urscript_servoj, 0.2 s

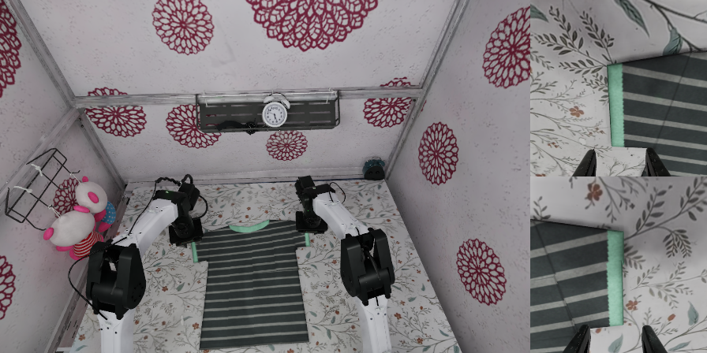R joints 14 131 110 -63 3 18, 457 -198 53, 14 -2 -99, -7 -100 1, 40. L joints -13 127 107 -69 -1 -29, 422 209 62, 4 1 -100, 27 -96 0, 40. Camera -61 -44 887, 69 -1 -72, -3 -100 -2
servoj([0.2425, 2.2796, 1.9274, -1.1015, 0.0479, 0.3144]) # right
rq_move(144) # right
servoj([-0.2211, 2.2182, 1.8608, -1.1965, -0.0223, -0.5084]) # left
rq_move(145) # left

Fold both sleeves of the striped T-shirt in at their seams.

servoj([0.2436, 2.2802, 1.9264, -1.0946, 0.0515, 0.3136]) # right
servoj([-0.2111, 2.2458, 1.8868, -1.2400, -0.0009, -0.5064]) # left
rq_move(143) # left
